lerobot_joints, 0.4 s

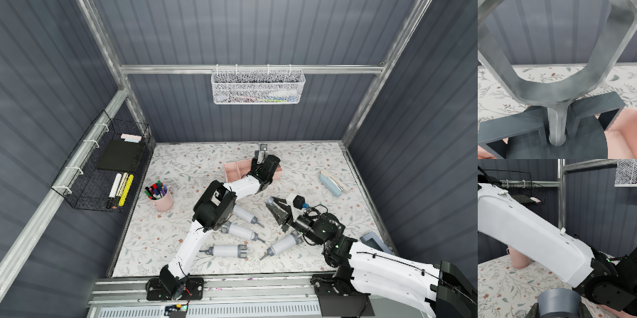R joints 52 50 18 35 0 0, 212 -48 259, 64 77 5, 77 -64 0, 31. L joints -42 139 104 5 -42 -17, 536 -41 111, 93 5 -37, 3 -100 -6, 43. Camera -127 74 900, 64 -1 -77, -2 -100 0
{"right_j1.pos": 51.6, "right_j2.pos": 50.3, "right_j3.pos": 18.1, "right_j4.pos": 34.9, "right_j5.pos": 0.4, "right_j6.pos": -0.3, "right_grip.pos": 33, "left_j1.pos": -42.4, "left_j2.pos": 139.2, "left_j3.pos": 104.0, "left_j4.pos": 5.4, "left_j5.pos": -42.0, "left_j6.pos": -16.7, "left_grip.pos": 46}

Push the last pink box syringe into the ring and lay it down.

{"right_j1.pos": 51.3, "right_j2.pos": 50.8, "right_j3.pos": 18.8, "right_j4.pos": 33.0, "right_j5.pos": -0.3, "right_j6.pos": -0.3, "right_grip.pos": 21, "left_j1.pos": -42.4, "left_j2.pos": 129.7, "left_j3.pos": 111.8, "left_j4.pos": -15.9, "left_j5.pos": -39.5, "left_j6.pos": -26.3, "left_grip.pos": 30}
